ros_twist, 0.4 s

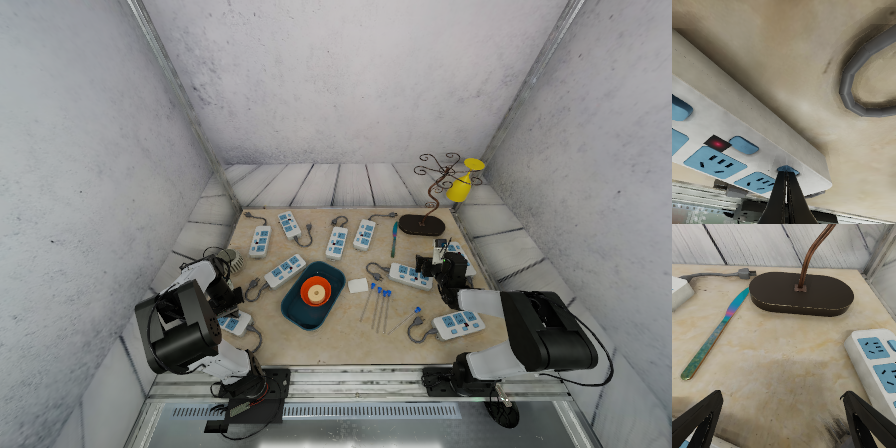R 396 -315 77, 88 -6 -48, -5 -100 5, 96. L 191 411 42, -19 -9 -98, 47 -88 -1, 0. Camera -55 60 801, 66 0 -75, -1 -100 0

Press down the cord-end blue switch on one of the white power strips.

right_twist: {linear: {x: 0.000, y: 0.000, z: 0.000}, angular: {x: 0.00, y: 0.00, z: 0.00}}
right_gripper: {position: 0.096}
left_twist: {linear: {x: 0.030, y: 0.021, z: 0.060}, angular: {x: 0.16, y: -0.30, z: 0.04}}
left_gripper: {position: 0.000}
